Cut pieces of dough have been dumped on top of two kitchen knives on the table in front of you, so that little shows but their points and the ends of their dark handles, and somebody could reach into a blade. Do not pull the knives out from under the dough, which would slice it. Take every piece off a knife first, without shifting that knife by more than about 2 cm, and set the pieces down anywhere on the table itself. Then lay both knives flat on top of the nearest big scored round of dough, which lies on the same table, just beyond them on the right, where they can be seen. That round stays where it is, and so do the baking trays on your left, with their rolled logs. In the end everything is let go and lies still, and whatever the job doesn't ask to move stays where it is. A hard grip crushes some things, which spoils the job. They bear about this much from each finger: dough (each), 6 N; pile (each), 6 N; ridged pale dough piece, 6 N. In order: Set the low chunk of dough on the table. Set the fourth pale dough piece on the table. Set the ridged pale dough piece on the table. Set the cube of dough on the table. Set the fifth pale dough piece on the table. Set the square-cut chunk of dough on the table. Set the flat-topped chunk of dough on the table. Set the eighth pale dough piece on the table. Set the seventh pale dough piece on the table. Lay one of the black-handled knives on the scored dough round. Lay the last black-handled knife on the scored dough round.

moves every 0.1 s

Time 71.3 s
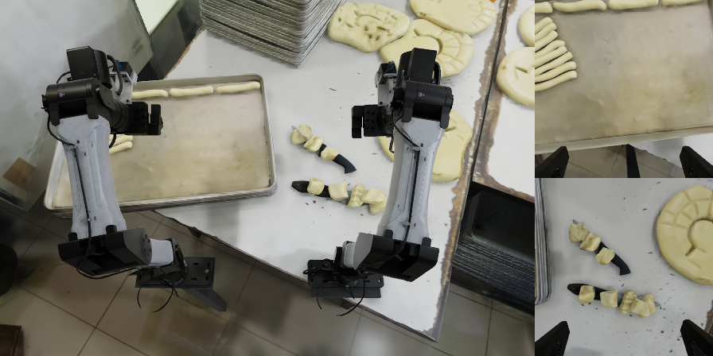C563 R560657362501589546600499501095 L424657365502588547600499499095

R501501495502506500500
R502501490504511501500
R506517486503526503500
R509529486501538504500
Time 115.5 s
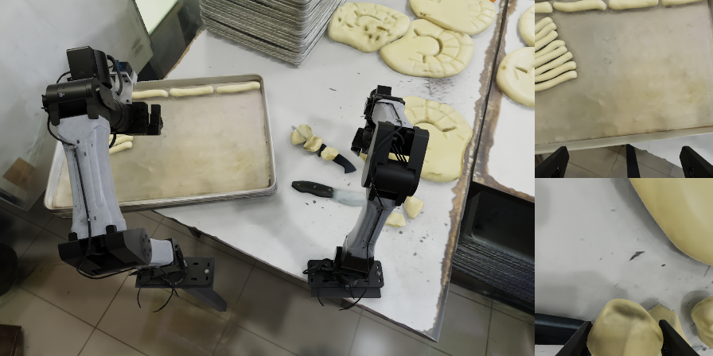C563 R576725381512599501591489460056 L424657365502588547600499499095

R508515521503482500500
R500507517505489500500
R499504515505494500500
R498504510503496501500
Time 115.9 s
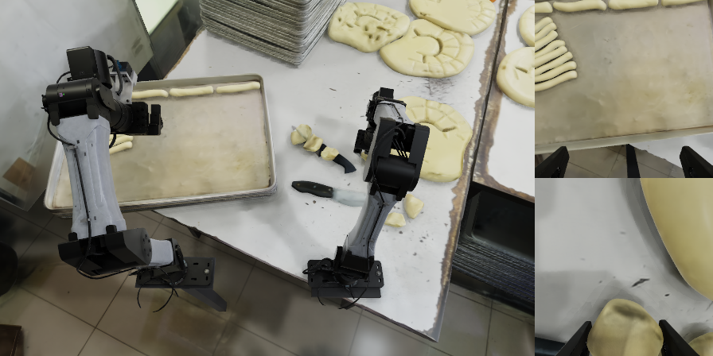C563 R578728384512599503595489470056 L424657365502588547600499499095

R497505507502498501500
R496503506
R496502505
R497500506
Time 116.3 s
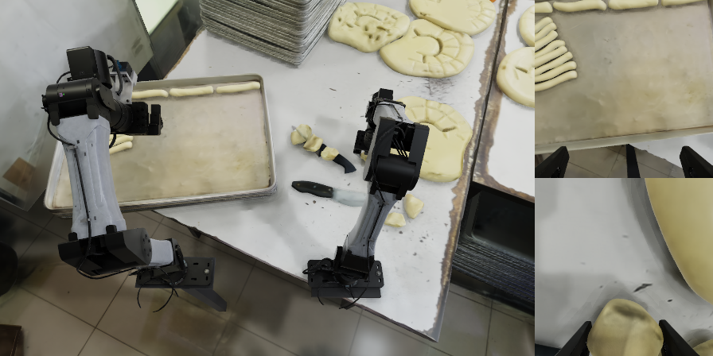C563 R578729384512599504595489471056 L424657365502588547600499499095

R497500505
R496500505
R496500505
R497500504501499501530
R497500503501500501530
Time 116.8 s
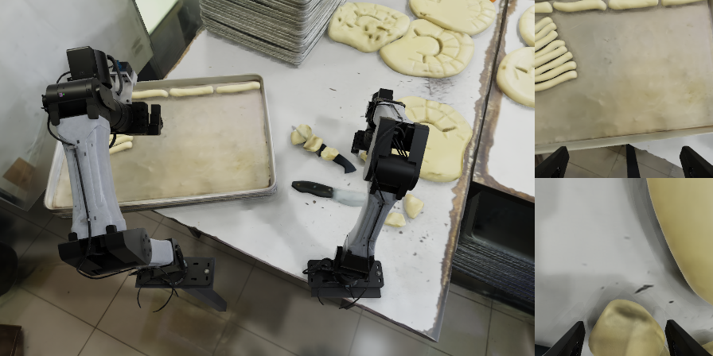C563 R578730385512599504595490471077 L424657365502588547600499499095

R498499502501500501517
R498499501
R499499501
hold
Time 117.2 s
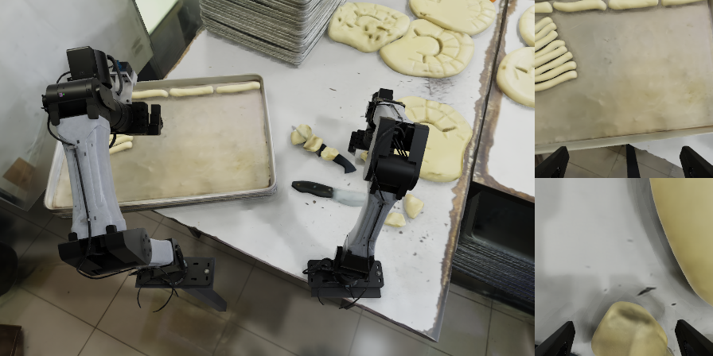C563 R577730385511599505595491471085 L424657365502588547600499499095

hold
R500483502503500499500
R500468504505500498500
R500447503506500498500
R501426504507500498500
R498414503508494499500
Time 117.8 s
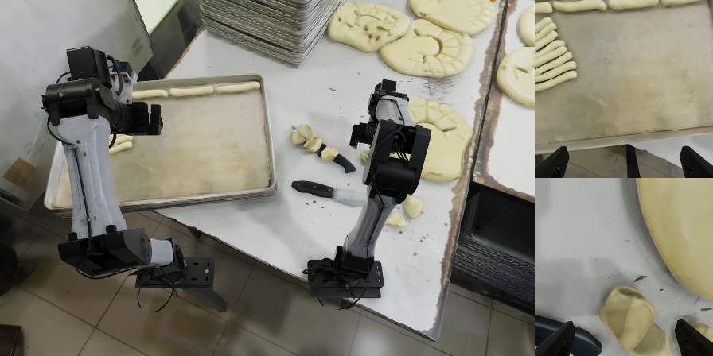C563 R577718387512599509595491471085 L424657365502588547600499499095

R494415496506488500500
R472447487505473502500
R453477483504460504500
R439504482505452505500
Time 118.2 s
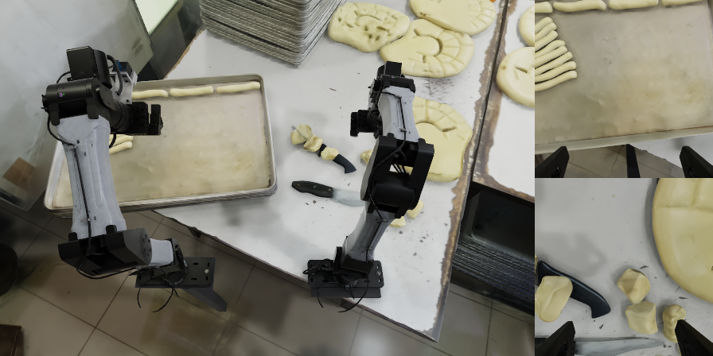C563 R569703385507598518600494496085 L424657365502588547600499499095

R437516489507449506500
R448515497510455505500
R457508505512461505500
R469499508512471504500
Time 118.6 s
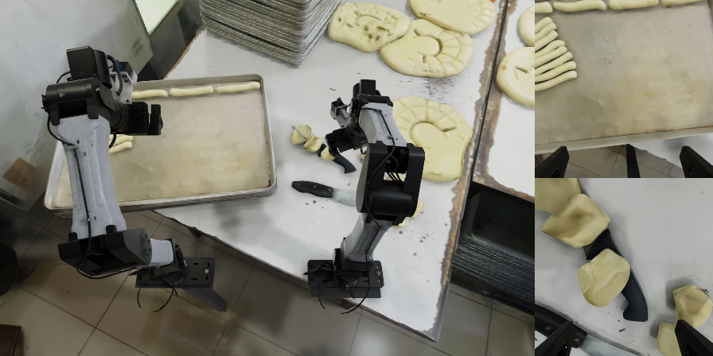C563 R553712382492598519592500538085 L424657365502588547600499499095

R478495508511478503500
R487500505507487502500
R493507502502493502500
R496505501501496502500
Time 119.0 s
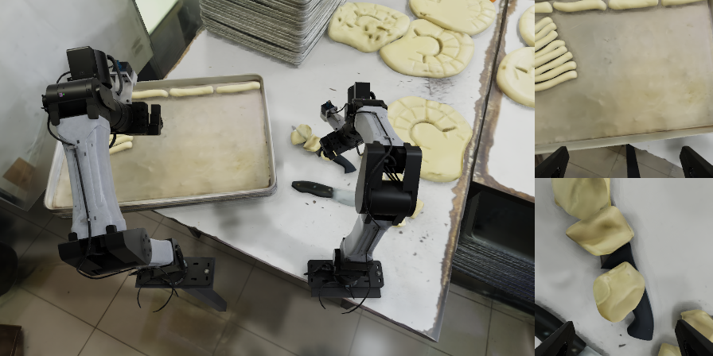C563 R549713383488597522586499550085 L424657365502588547600499499095

R497503501
R498502499
R498502499
R498502498
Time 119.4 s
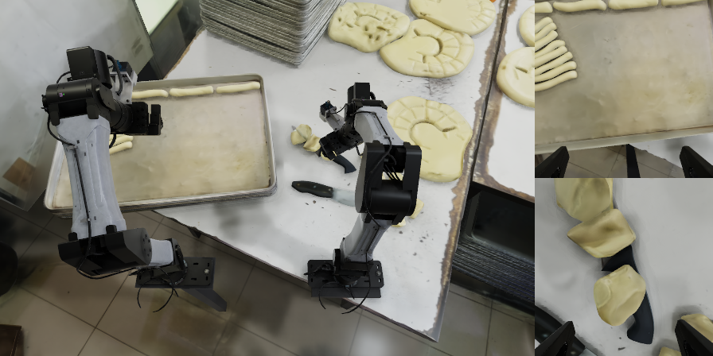C563 R549714383487597522586500552085 L424657365502588547600499499095

R499501499
hold
hold
hold
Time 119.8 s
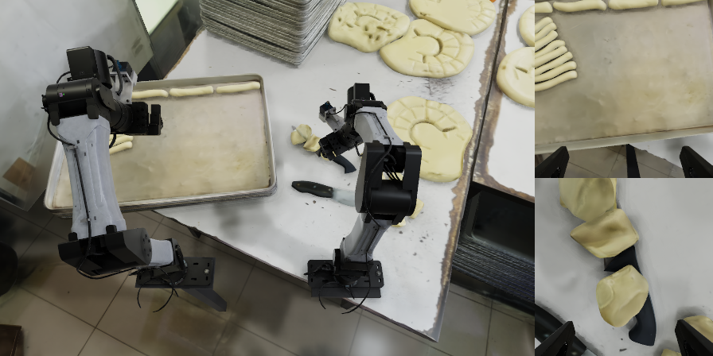C563 R548714383486597522585500552085 L424657365502588547600499499095

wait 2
R498508503500499500500
R496515507
R494526509499498500500
R493533511
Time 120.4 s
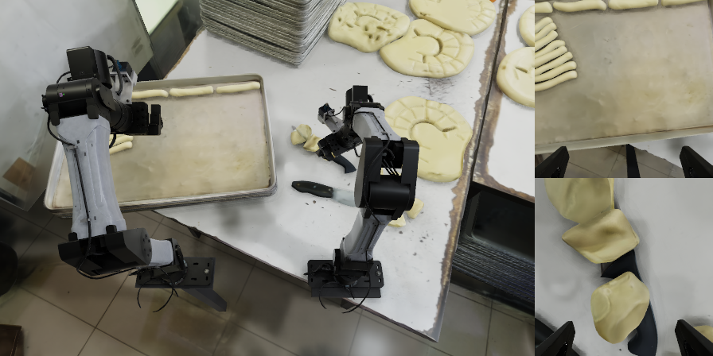C563 R548719385486597520585501553085 L424657365502588547600499499095

R492530510
R494524509
R496513509503500499493
R497506508503500499493
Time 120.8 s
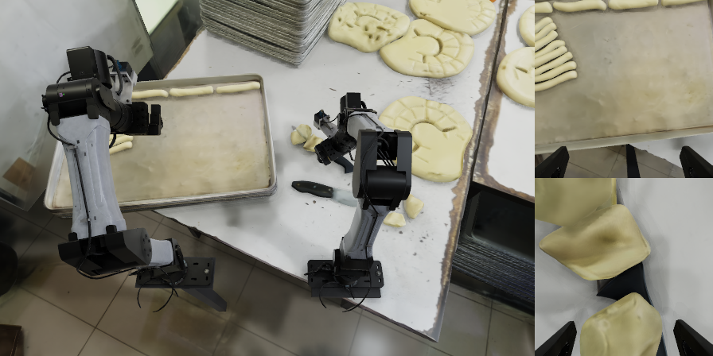C563 R546727386485597520584501554081 L424657365502588547600499499095

R498502506
R499502503
R499502501
R499503500
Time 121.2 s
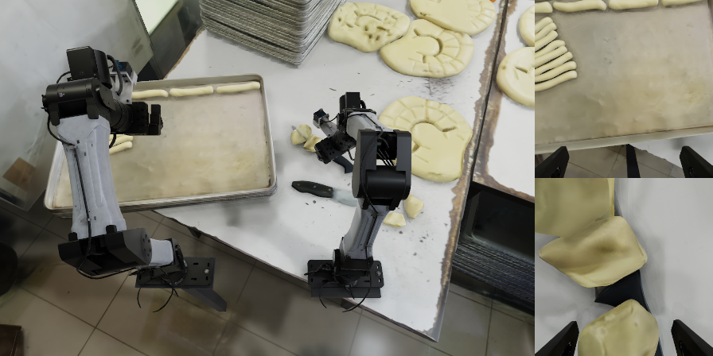C563 R546727387485597522584500554079 L424657365502588547600499499095

R499503499
R500502499
R501501499499501499480
R502500499500501499480
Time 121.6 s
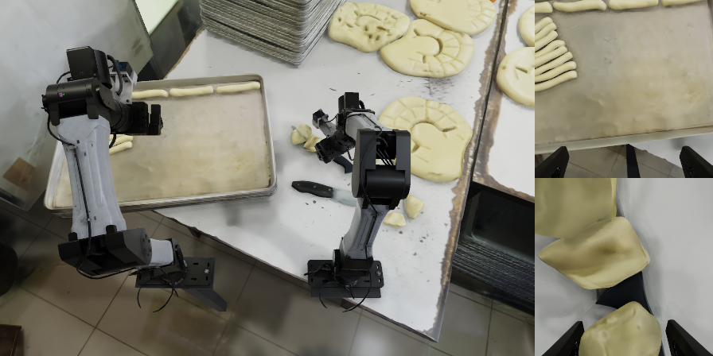C563 R546727387486597521584500554065 L424657365502588547600499499095

R501500500500501500489
R501499500
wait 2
R501479502503500500500
R501459504506500500500
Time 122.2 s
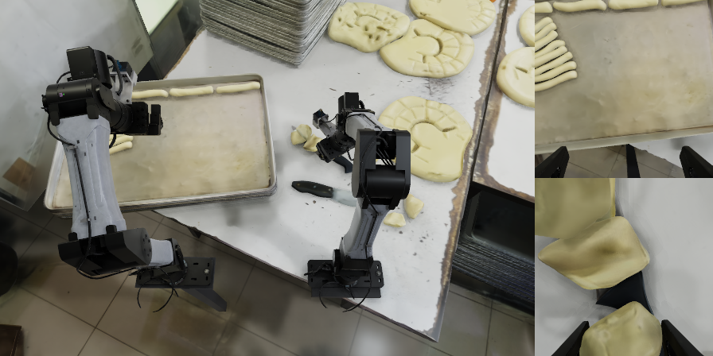C563 R546727387486597521584501554060 L424657365502588547600499499095

R493441499506500501500
R484424496507500502500
R464450488506500505500
R447485477502500507500
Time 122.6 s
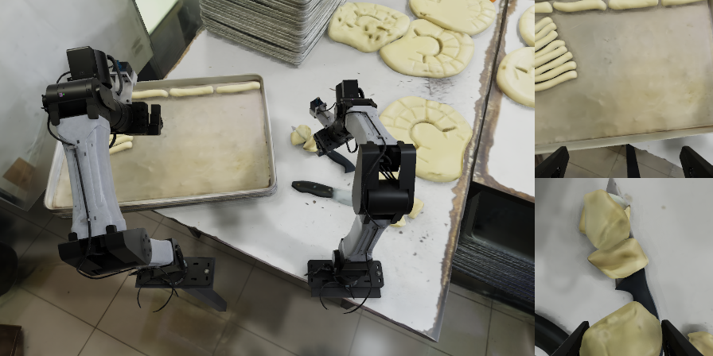C563 R539712385485595526584499555060 L424657365502588547600499499095

R449528470496500507500
R459552473492502506500
R477540491497503505500
R487525507502504505500
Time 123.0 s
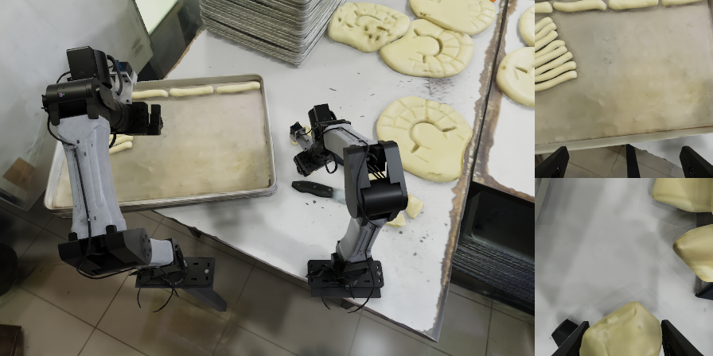C563 R528726374482597515583507555060 L424657365502588547600499499095

R492509514506502505500
R493502515507501504500
R494501511505500504500
R495502507503500503500
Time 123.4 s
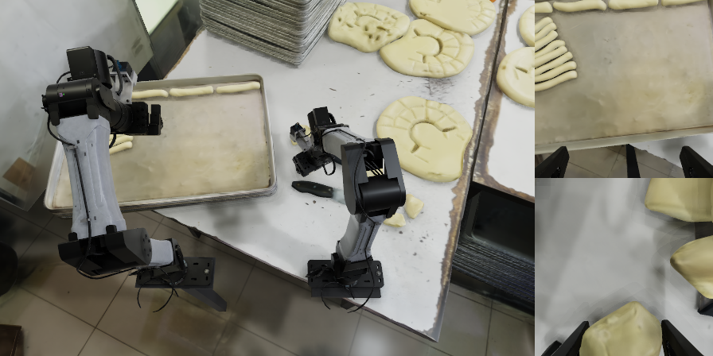C563 R527730376481596519584506553060 L424657365502588547600499499095

R496501505502500503500
R496499504502500503500
R496498504501499503500
R496497504501499503500
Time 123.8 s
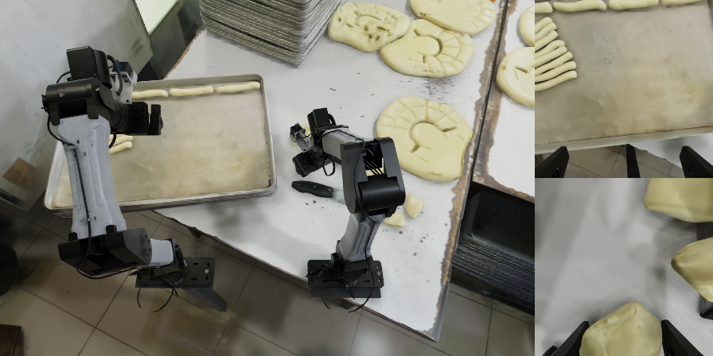C563 R527731376481596519585506553060 L424657365502588547600499499095

R496497504
R496496504501499503500
R496496503501499502525
R497497503502499502525
R499497503502500501514
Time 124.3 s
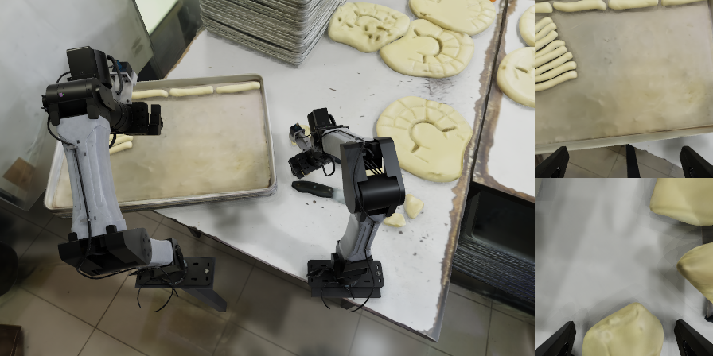C563 R526731377479596519584508554084 L424657365502588547600499499095

R500497503
R500498501
R501498500
R501498500
R501498500
hold
R501498500
R501498500
R501498500
R501498500
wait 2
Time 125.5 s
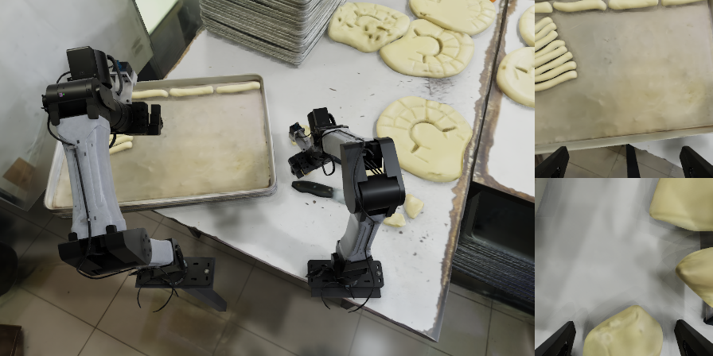C563 R525730377478595520584508554084 L424657365502588547600499499095

hold
hold
hold
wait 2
R500481501502500500500
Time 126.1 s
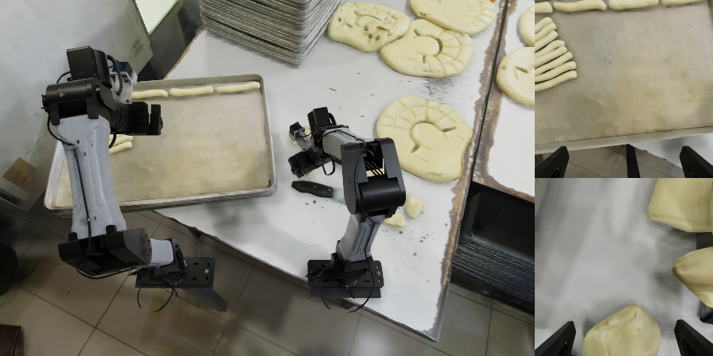C563 R526730377479595521584507554084 L424657365502588547600499499095

R499461503505500501500
R500437505505498501500
R499422507504497500500
R501447526497486494500
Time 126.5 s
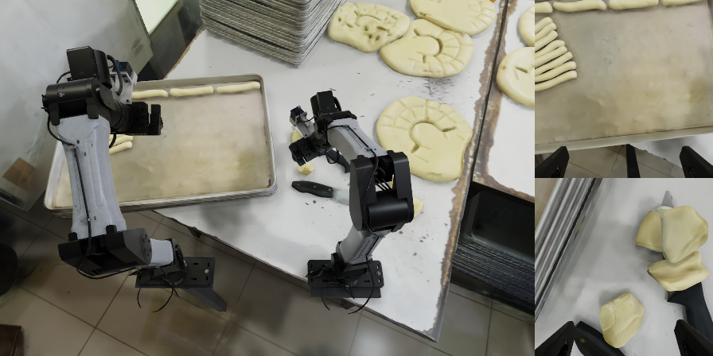C563 R525710381477593528583503556084 L424657365502588547600499499095

R503481540489476488500
R506513548485471485483
R509530543484470484483
R510525524487475488490
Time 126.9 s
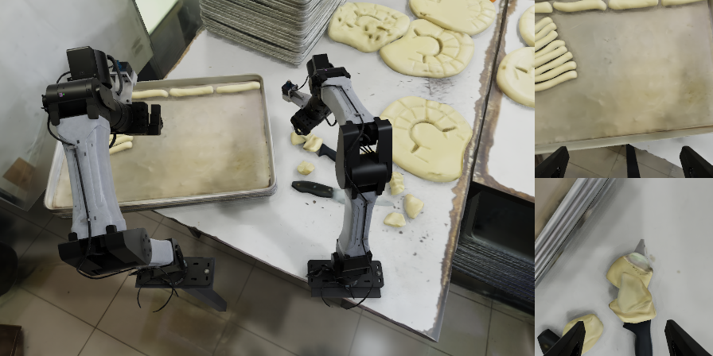C563 R526708401483597517568499574068 L424657365502588547600499499095

R507513515491480492500
R505508503494487495500
R504509497495492497500
R504512494494496498500
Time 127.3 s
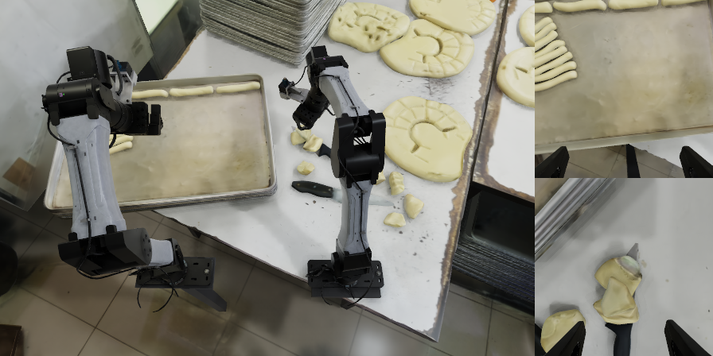C563 R527708404486598513558498582068 L424657365502588547600499499095

R503512496495498498500
R502512498495499499500
R502512499496499499500
R501510500497499500500
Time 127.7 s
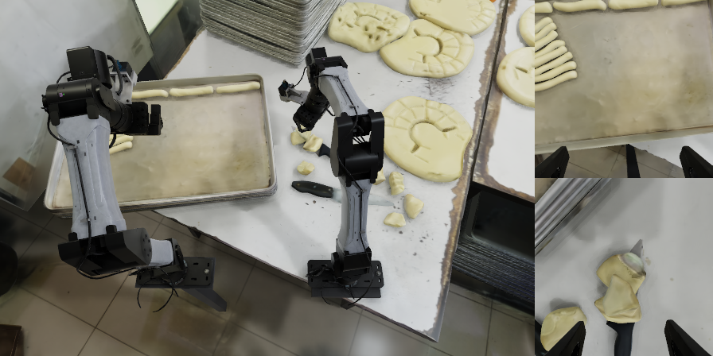C563 R528710403487599509556500583068 L424657365502588547600499499095

R501506500
hold
hold
hold
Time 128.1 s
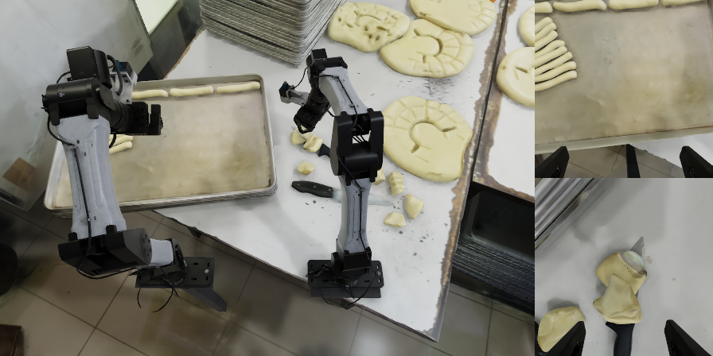C563 R528710403487599508556500583068 L424657365501588547600499499095

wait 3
R498508499500501500500
R496515499
R495525499
R495532499
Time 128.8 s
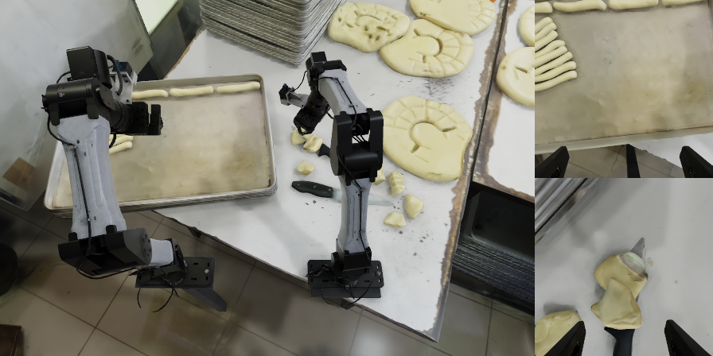C563 R528714403487599508556500583068 L424657365501588547600499499095

R495531501
R494528502
R494519502501502500491
R494512501501502500491
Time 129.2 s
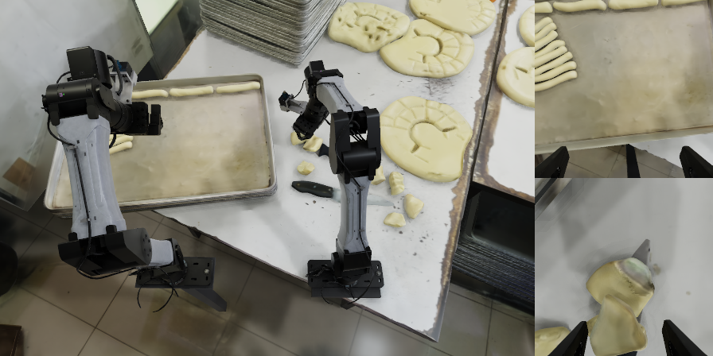C563 R528721404487599508557501582062 L424657365501588547600499499095

R495508500501501500495
R496507498
R496507496
R496506496
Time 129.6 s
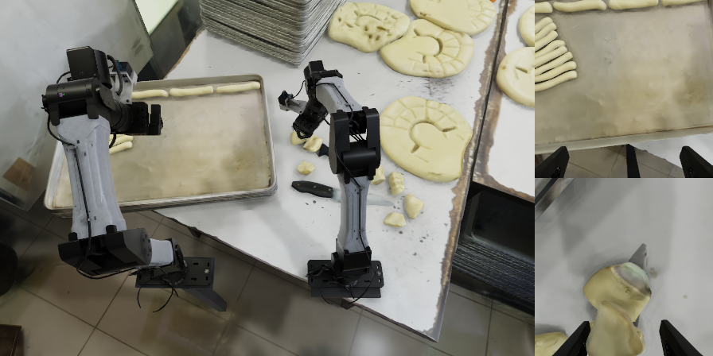C563 R527721405487599510557500582059 L424657365501588547600499499095

R497506496
R497504496
R499502498499501500480
R500500500500501500480
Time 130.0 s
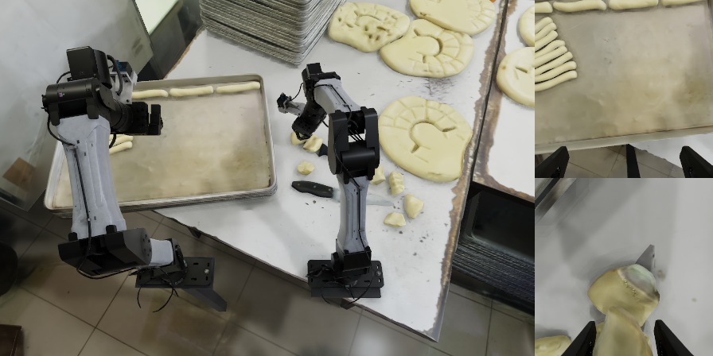C563 R526723404487599508557501582046 L424657365501588547600499499095

R501499500500501500489
hold
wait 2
R501486501501500500500
R501473501502500500500
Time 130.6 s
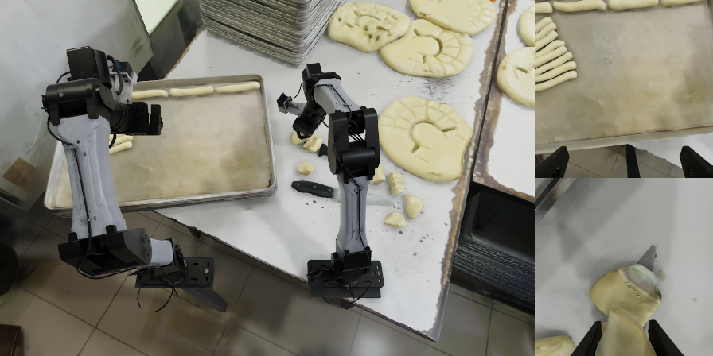C563 R526723403487599508558501582041 L424657365501588547600499499095

R509465513505500499500
R518458526508500498500
R529474544514499497500
R541498552516499495500
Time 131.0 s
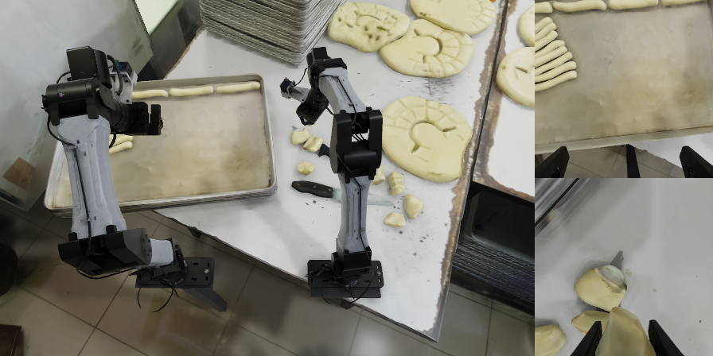C563 R530713412488598518558492581041 L424657365501588547600499499095

R540526545513499494500
R532537540512498494500
R517529529511497496500
R507519521509497498500
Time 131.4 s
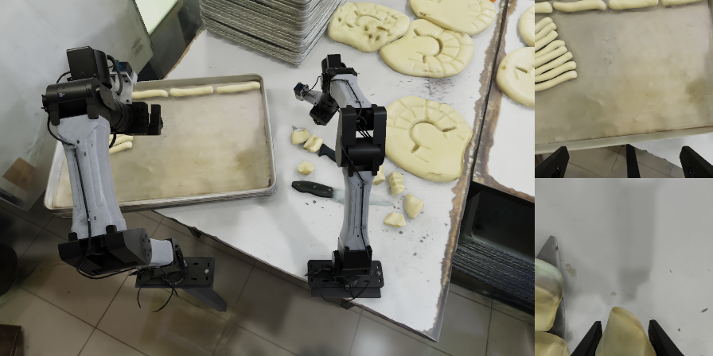C563 R541725419493597524559485579041 L424657365501588547600499499095

R502509517508497499500
R502506514506498499500
R502506510504499499500
R502506506
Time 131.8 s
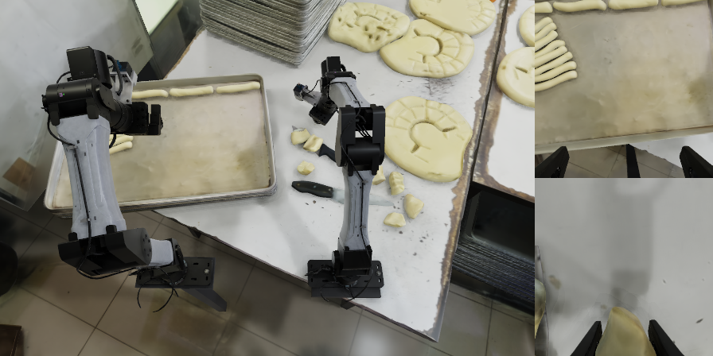C563 R541727422493596528558481579041 L424657365501588547600499499095

R502505504
R502503504
R502502504
R502502504
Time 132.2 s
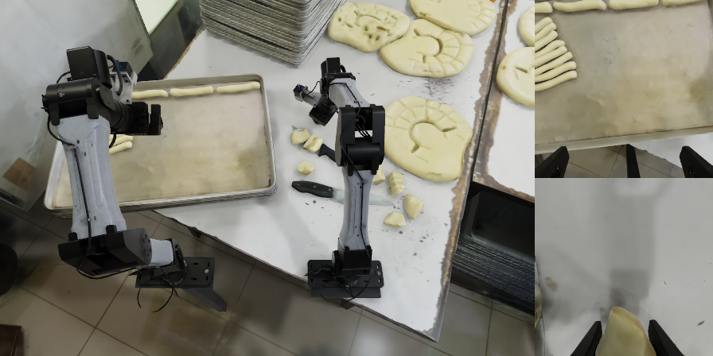C563 R541727423493596529558480579041 L424657365501588547600499499095

R502501503
R501501502
R501500501501499500527
R501500500500499500527
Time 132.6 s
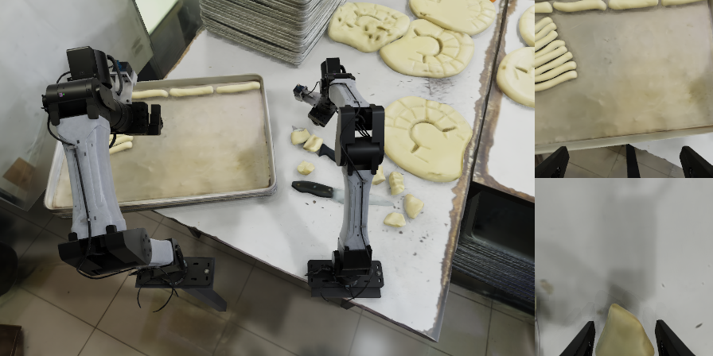C563 R541728423494595529557479580059 L424657365501588547600499499095

R501500499500500500515
hold
hold
hold
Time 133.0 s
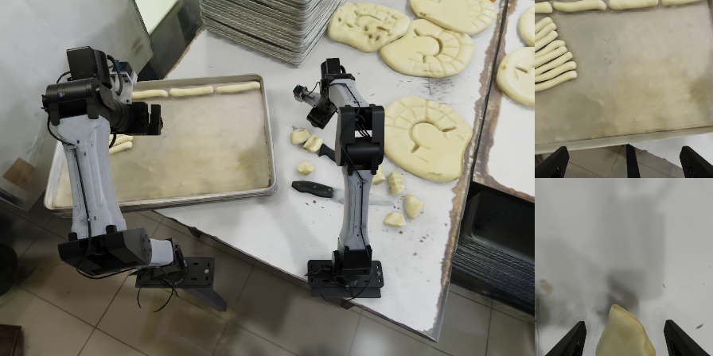C563 R541728423494595529557479580067 L424657365501588547600499499095

hold
hold
hold
hold
R500498500
R500498500
R500498500
hold
hold
hold
R500498500
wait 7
R500498501
R500498501
hold
R500478502503500500500
R500458503505500500500
R498423501507499502500
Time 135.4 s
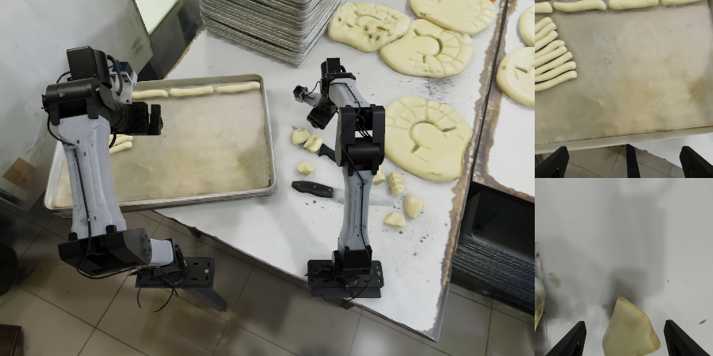C563 R541727422494596527557481580067 L424657365502588547600499499095

R496393500509499504500
R481422480505498510528
R467469457498497515528
R460521443489497517515
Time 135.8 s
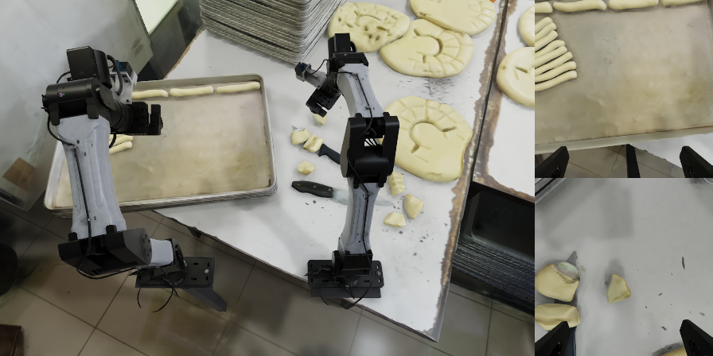C563 R538701416486593535558479579094 L424657365502588547600499499095

R458546450487496517500
R463538471492497514500
R471519486498498512500
R481511500501499508500
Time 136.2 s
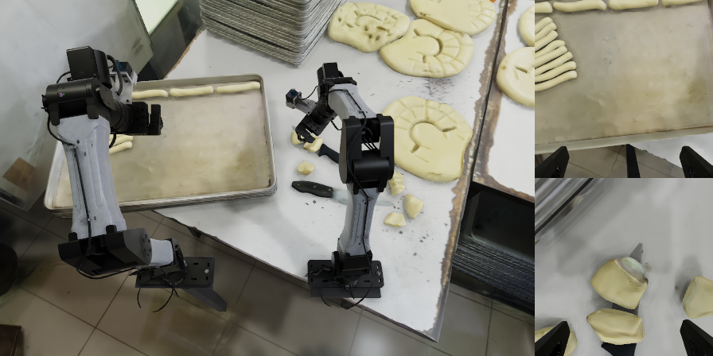C563 R529716403475594521558498581094 L424657365502588547600499499095

R487518502499499506500
R491516501498499504500
R492515500498499503500
R493514499497499502500
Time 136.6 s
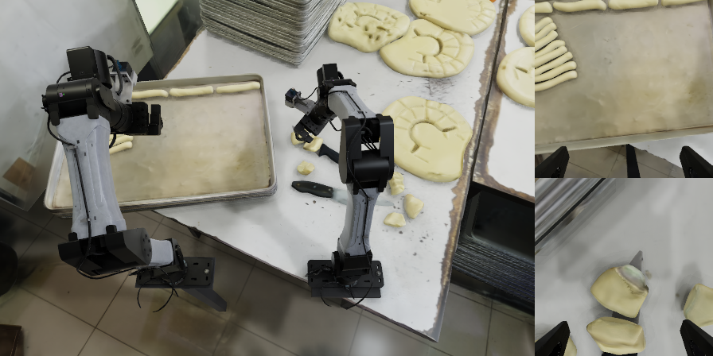C563 R528717404472593523559498581094 L424657365502588547600499499095

R494514498497499501500
R494514498497498501500
R494514498497498501500
R494512498497498501500
